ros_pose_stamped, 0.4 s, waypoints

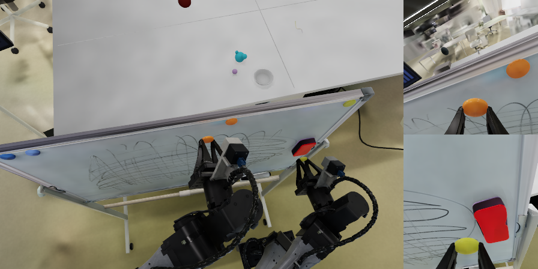R 221 -345 398, 97 -4 -22, -10 -95 -28, 27. L 267 -56 605, 99 -4 -13, -9 -91 -40, 27. Camera 74 5 1142, 38 -9 -92, -23 -97 0
right_pose: {position: {x: 0.2207, y: -0.3451, z: 0.3976}, orientation: {x: -0.771, y: 0.129, z: -0.619, w: 0.078}}
right_gripper: {position: 0.0268}
left_pose: {position: {x: 0.2675, y: -0.0563, z: 0.6048}, orientation: {x: -0.732, y: 0.168, z: -0.649, w: 0.122}}
left_gripper: {position: 0.0265}

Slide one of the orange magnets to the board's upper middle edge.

right_pose: {position: {x: 0.2195, y: -0.3540, z: 0.3555}, orientation: {x: -0.759, y: 0.121, z: -0.633, w: 0.092}}
right_gripper: {position: 0.0157}
left_pose: {position: {x: 0.2669, y: -0.0391, z: 0.6052}, orientation: {x: -0.744, y: 0.122, z: -0.653, w: 0.077}}
left_gripper: {position: 0.0164}
